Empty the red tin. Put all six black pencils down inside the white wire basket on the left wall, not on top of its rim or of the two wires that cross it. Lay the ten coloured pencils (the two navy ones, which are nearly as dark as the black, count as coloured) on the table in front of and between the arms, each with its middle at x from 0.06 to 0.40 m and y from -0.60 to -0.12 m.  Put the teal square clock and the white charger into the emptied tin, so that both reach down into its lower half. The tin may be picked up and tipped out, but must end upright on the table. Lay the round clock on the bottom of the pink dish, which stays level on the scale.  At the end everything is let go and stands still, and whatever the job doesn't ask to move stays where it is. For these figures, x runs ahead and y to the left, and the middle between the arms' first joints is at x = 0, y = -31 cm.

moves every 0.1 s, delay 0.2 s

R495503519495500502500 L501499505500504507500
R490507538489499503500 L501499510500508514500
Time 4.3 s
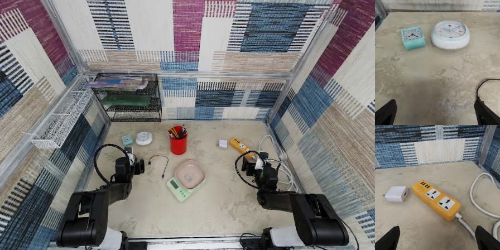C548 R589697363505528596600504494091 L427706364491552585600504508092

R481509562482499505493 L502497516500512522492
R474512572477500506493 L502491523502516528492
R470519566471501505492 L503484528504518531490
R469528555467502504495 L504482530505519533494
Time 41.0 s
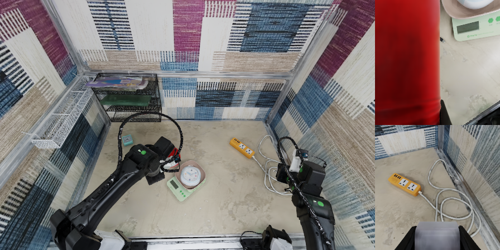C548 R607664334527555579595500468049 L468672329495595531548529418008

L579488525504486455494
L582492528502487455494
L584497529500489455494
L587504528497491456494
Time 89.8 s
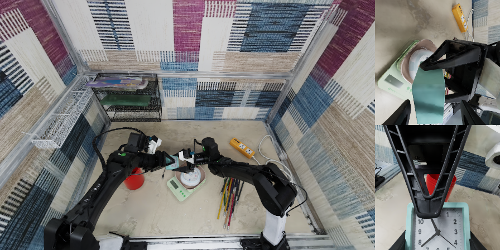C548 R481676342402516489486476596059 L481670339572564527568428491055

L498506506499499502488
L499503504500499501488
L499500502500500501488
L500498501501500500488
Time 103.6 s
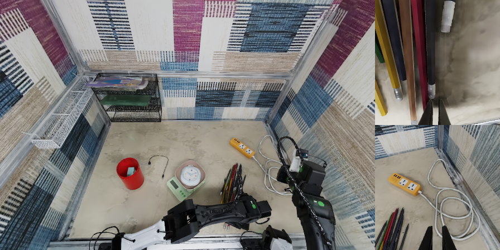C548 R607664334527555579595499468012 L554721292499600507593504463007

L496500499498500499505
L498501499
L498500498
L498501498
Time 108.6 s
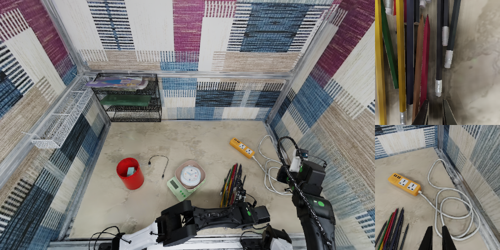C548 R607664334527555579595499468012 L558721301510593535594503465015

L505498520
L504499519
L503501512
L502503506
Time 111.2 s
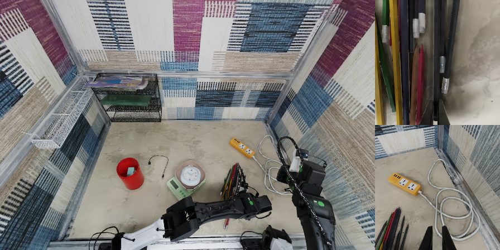C548 R607664334527555579595499468012 L561716306509596527594501465005

L458444483506498502497
L443449491510498503497
L445441503513497497497
L445437513515497493497
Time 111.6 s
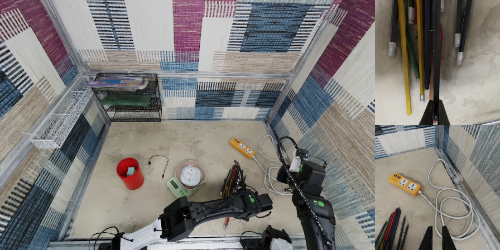C548 R607664334527555579595499468012 L548710301498597525593511465005

L440441517515496493497
L433444521516496495496
L429446522516496497496
R493510508494500503500 L425447521517497498496
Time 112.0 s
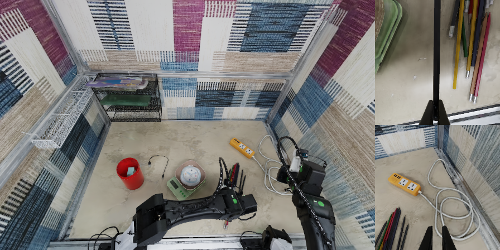C548 R607664334527555579595499468012 L527697303497594533594514469005

R486519515487501506500 L423449520517498499496
R478530523479503509500 L419451519516498501496
R476535525474506511500 L418452519516499502496
R477536524472508511500 L415454517516499503496
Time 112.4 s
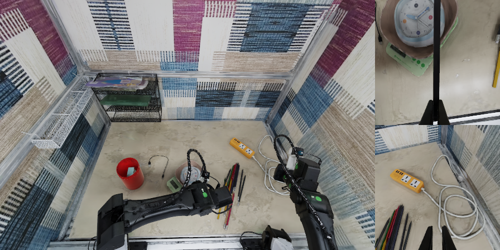C548 R602669338522565573596500471012 L504685308495590543595517474005

R478537521471509511500 L413456516516499505496
R477535520471509510500 L413457515515499506496
R474535519470509510500 L413458515515499507496
R473538518468508511500 L413458512513500509496
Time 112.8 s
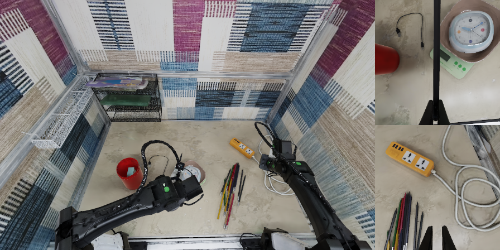C548 R593684351514588545594502467012 L474672315491584554596522482005

R471539516467507512500 L414457510512500512496
R471540512469506512500 L418454507509500515496
R470540509471505511500 L421451505507500517496
R476539502478504508500 L426443503505500518496
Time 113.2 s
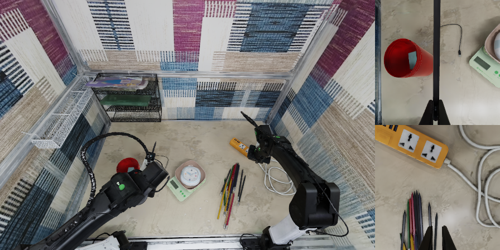C548 R585697362506598517592501461012 L446660319478578559594532492005

R482537499484503505500 L430438501504501519496
R488529494489502503500 L436435497501501521496
R491522497493501502500 L440435496498501523496
R493514497495501501500 L443435495495500524496
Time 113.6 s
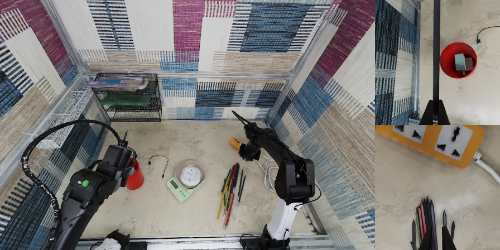C548 R580707364502600505591500458012 L424644321461572557589547501005

R495509496496500501500 L443435494494498525496
R496507494495500500500 L441436493494497525496
R496507492495500500500 L439436490494496526496
R496507492495500500500 L437444489493498524496
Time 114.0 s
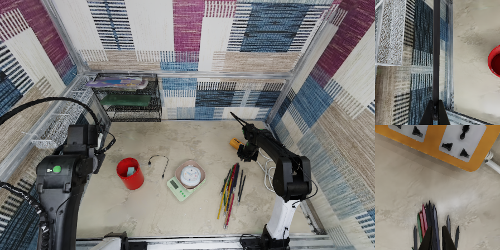C548 R580708365501600505591501458012 L404626324443566548576565502005

R496507491494500500500 L438454493491500522496
R497506492495500500500 L446468498491503517496
R499504493496500500500 L456474505494506514496
R500501495 L471475507498508511496
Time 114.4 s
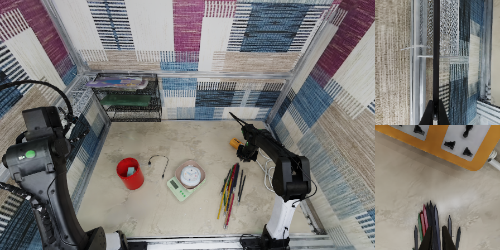C548 R579710365501600503591500458012 L380616320427560533563578497005

R500499497 L481473506502508510496
R500499498 L493472505506507509496
L501474503507505508496
L505476502508504506496
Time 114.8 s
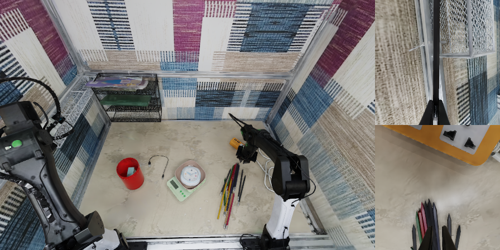C548 R579710363501600501591500458012 L370616322426561530560579487005

L505476502509503506496
L505477501509502505496
L505479501509502505496
L505480500509501505496
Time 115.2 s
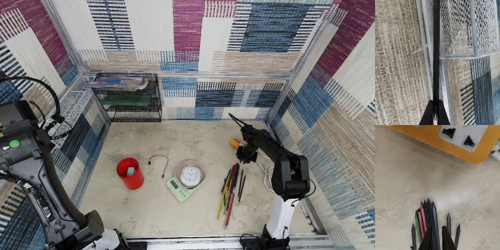C548 R579710363501600501591499458012 L370615322426560532558580485005

L505484499507501504496
L504488497505500503496
L503495498
hold
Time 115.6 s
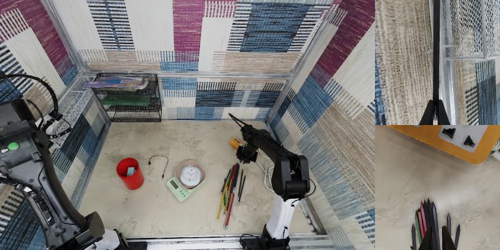C548 R579710363501600501591499458012 L371609322424554537554583491005

L500503502
L499504501
L499504500
L499504500
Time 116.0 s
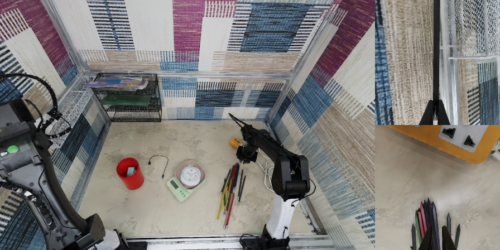C548 R579710363501600501591499458012 L371609322424553537554584492005

L499504500
L499504500
L499503501
L499502501
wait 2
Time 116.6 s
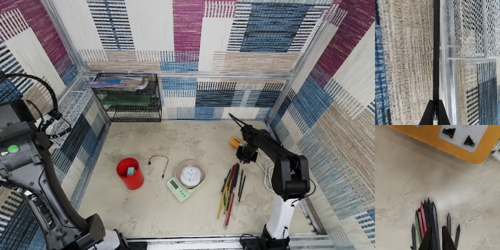C548 R579710363501600501591499458012 L371609322424554537555583491005

L496505499492500500496
L493509498484500502496
L490512497476500503496
L489515494471500504496
L491516507476499503496
L494518520483499502496
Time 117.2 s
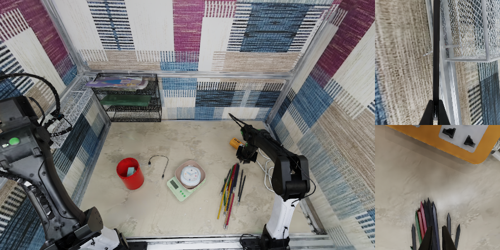C548 R579710363501600501591499458012 L368612324424558529554582479005

L497518531492499499496
L497518534498497497496
L497513532503496498496
L498511531506496499496
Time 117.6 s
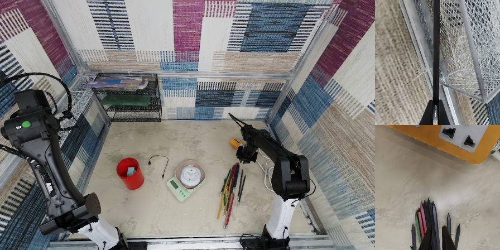C548 R579710363501600501591499458012 L366620337425562523555578469005

L499510527507497499496
L497509527508497500496
L495509525507497499496
L495509524506497499496
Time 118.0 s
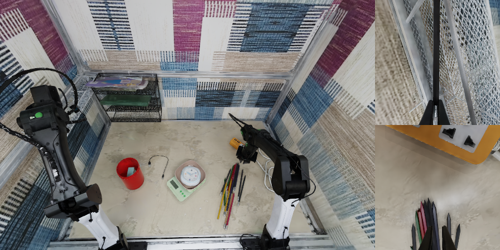C548 R579710363501600501591500458012 L367623345426562525557578474005

L496505517505498500514
L498502508503499500508
L499500502501499501505
hold
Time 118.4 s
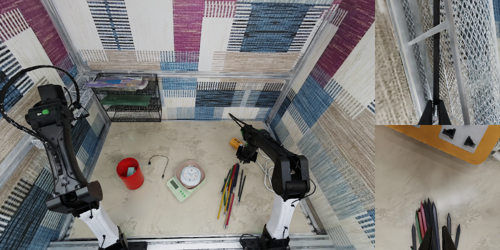C548 R579710363501600501591500458012 L365625351426561527557579480015

hold
hold
hold
L507487494507501503500
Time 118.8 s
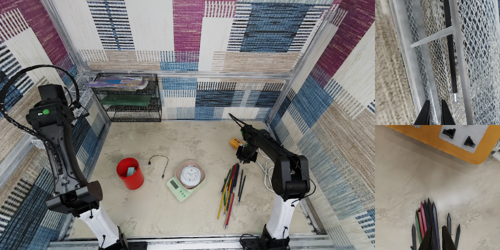C548 R579710363501600501591500458012 L365625351425561527557579480013

L513474489514501506500
R501506511500498500500 L537470478518501504500
R502511522500496500500 L559467470520501501500
R502517531500494500500 L571476467521501496500
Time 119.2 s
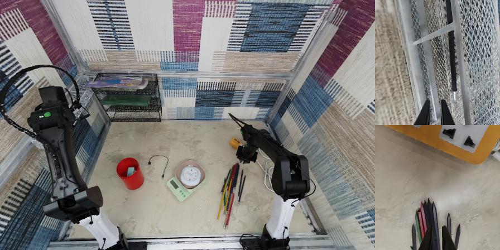C548 R579710365501600502591500458012 L372623348425557533555582486012

R504527531497494500500 L572490463519500491500
R505532517495495499500 L564518462513501484500
R505530507495497499500 L559539465509502479500
R505522501496498500500 L556552468506504476500
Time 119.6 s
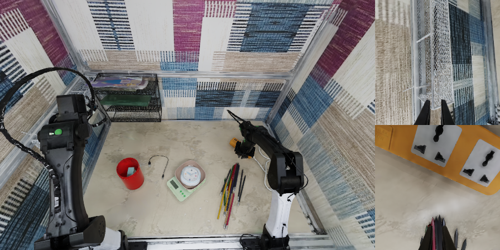C548 R578713374501600504593501463012 L396619340432554549560580496012

R505517501 L558553471507506474500
R505519500497500500500 L562551474508507472500
R506522499496500499500 L564549475508507472500
R506525497496500499500 L566545479507506473500
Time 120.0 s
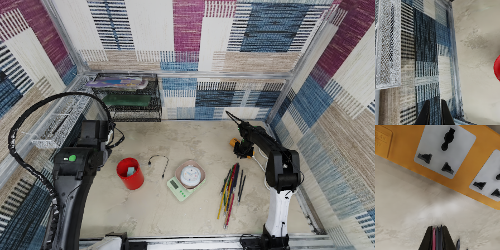C548 R578714374501600504594501465012 L415638330450567555576564491012

R506528496495500499500 L567544483506505474500
R506527495495500500500 L569541488504504476500
R505524495495500500500 L570539491502502478500
R505522495495500500500 L571535495499501481500
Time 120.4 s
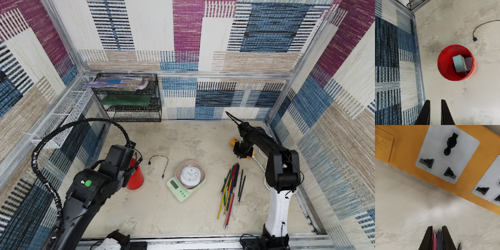C548 R578716375501600505594501465012 L438654322475575562587545481012

R506521495494501499500 L572533499498499483500
R506520494494501499500 L573531503496499486500
R506520494494501499500 L575531505494499488500
R505516495496500500500 L577528505493500489500
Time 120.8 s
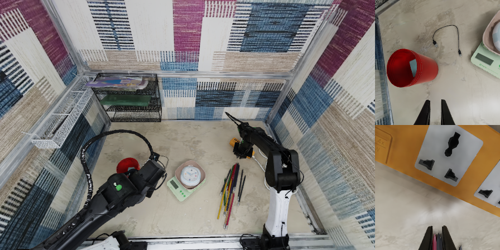C548 R578718375501600504594501465012 L466669320492581558591531470012

R504509497 L580527506492502490500
R502503498 L583522506492503489500
L585520507493504488500
L585521506492505488500
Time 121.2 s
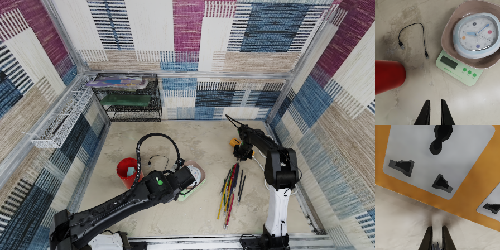C548 R580721374501600501593500464012 L491681320498587549590523464012

L585523505491506489500
L585523504490506490500
L585524503490507491500
L577527501491506492500
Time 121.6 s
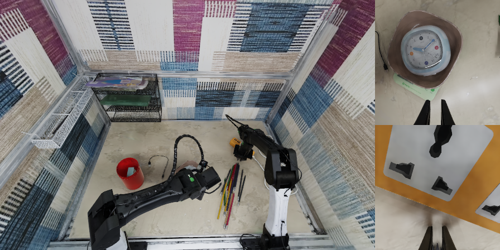C548 R580721374501600501594500465012 L514690322507591541590513457012

L569530498492506494500
L551532495494504496506
L539532493496502497506
L526526493498500498506
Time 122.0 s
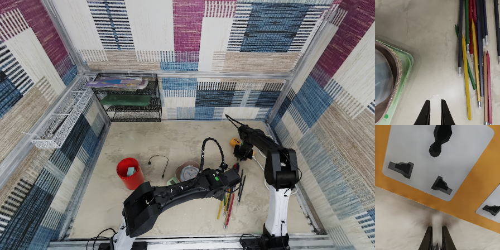C548 R580721374501600501594500465012 L537701321514593533587504451014

L520519496
L515508501
L510502504
L507498505
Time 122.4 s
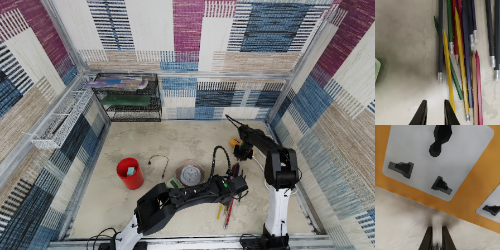C548 R580721374501600501594500465012 L542709318515594531587503451020

L505499504
L504500504
L503500504
L502500503
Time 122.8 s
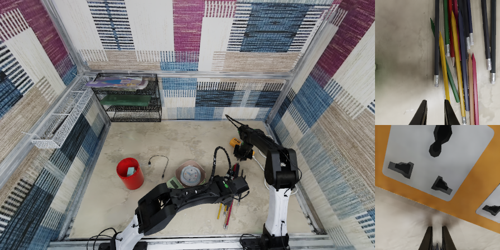C548 R580721374501600501594500465012 L543709319516593532587501451020

hold
L499502500
L498502499
L497502499
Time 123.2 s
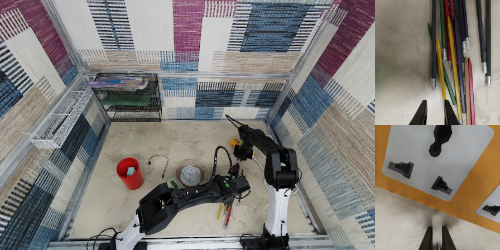C548 R580721374501600501594500465012 L545709319517593532587501451020

L498501499
L498500499
hold
hold
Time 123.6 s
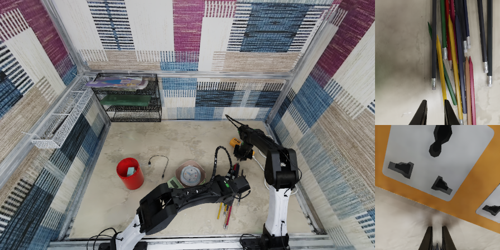C548 R580721374501600501594500465012 L544709319516593532587501451020

hold
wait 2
L503509508498500501500
L506519517495499502500
L506524517495499502500
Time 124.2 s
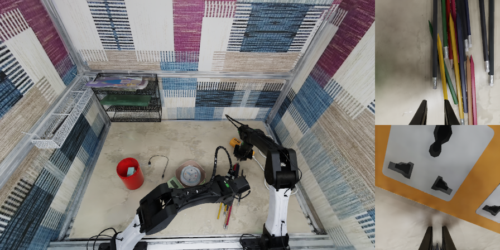C548 R580721374501600501594500465012 L545710320516594531587501451020

L501525514496499503500
L497520505498500503500
L501515501
L502508501
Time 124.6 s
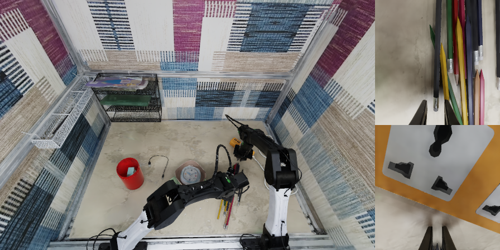C548 R580721374501600501594500465012 L545717324512595528588502453020

L502506501
L502506500
L501506500
L500506500
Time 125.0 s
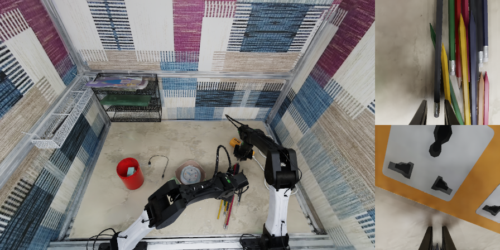C548 R580721374501600501594500465012 L546718324513595528588502453020

L500506500
L500506499500501500481
L499506499499501500481
L499504499499500500494
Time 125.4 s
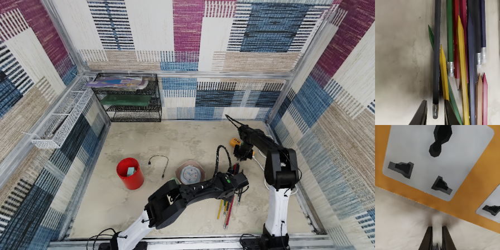C548 R580721374501600501594500465012 L546718324514595528588501453007

L497503499
L497503498
L497503498
L496503498
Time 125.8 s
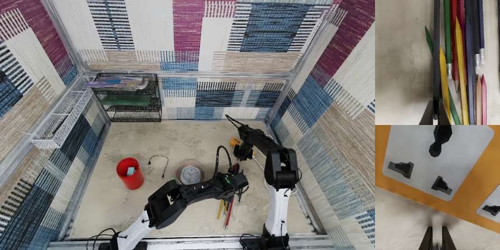C548 R580721374501600501594500465012 L547718324515595528588500452005

L496503498
L496502498
L496502498
L496502498
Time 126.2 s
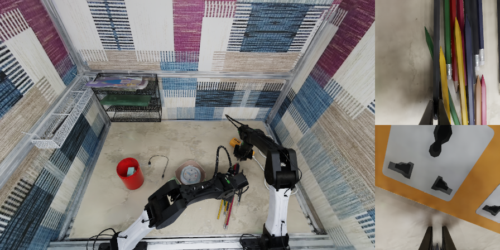C548 R580721374501600501594500465012 L547718324515595528588500452005

L496502498
L496502498
L497502499
L497501499
L497501499
L497501499
L497501499
L497501499
L497484496
L496466494501500501496
L488450492502499501496
L482435493504498499496
L471429496508497497496
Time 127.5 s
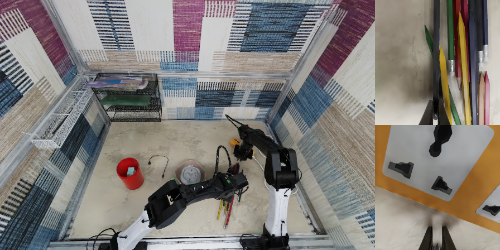C548 R580721374501600501594500465012 L543718323510596526588504452005

L463428502512496494496
L450432506515494494496
L444437510518493494496
R498499496 L439438514519492494496
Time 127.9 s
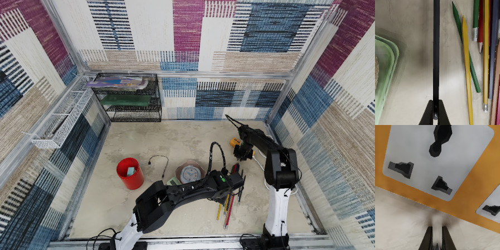C548 R580721374501600501594500465012 L528704317503596527588510453005

R497498493 L435438517520491494496
R496498488 L434437518521491495496
R495498484 L432438516522492496496
R493498480 L430440515521493497496
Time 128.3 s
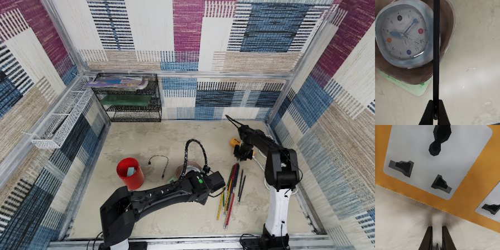C548 R580721373501600503594500465012 L503692317498593536590517461005

R491498480 L427442514521494499496
R490498480 L425443513521494500496
R490498481 L424444512521494501496
R490498481 L423444510519494503496
